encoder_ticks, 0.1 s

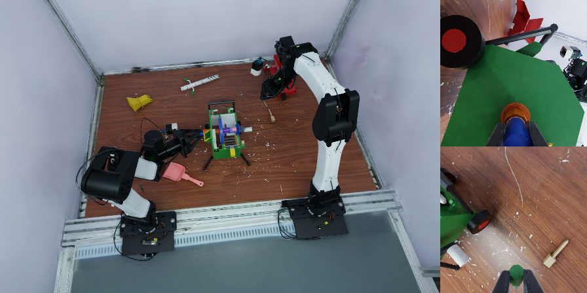R joints 10 116 110 -74 -23 -28, 407 -166 156, 8 41 -91, 65 -71 -26, 11. L joints -17 90 15 62 43 -97, 285 99 120, 49 -86 -15, 30 1 95, 18. Camera -199 45 936, 46 -2 -89, -9 -100 -2
2161,3373,3297,1210,1789,1732,11,1852,3070,2223,2752,2535,947,18

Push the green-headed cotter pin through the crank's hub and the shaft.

2181,3389,3307,1239,1659,1824,0,1852,3070,2223,2752,2535,947,0
